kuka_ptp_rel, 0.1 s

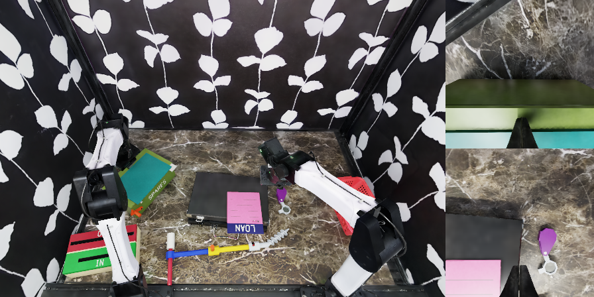R joints 32 98 81 -51 13 29, 359 -133 152, 43 0 -90, -1 -100 -1, 0. L joints 12 125 114 -70 -7 -47, 440 424 109, 10 15 -98, 86 -50 1, 0. Camera -114 51 893, 64 -1 -77, 0 -100 1

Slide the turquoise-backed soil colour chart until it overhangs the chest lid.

L: PTP_REL {A1 -0.02, A2 -0.11, A3 -0.16, A4 -0.02, A5 0.12, A6 -0.03}
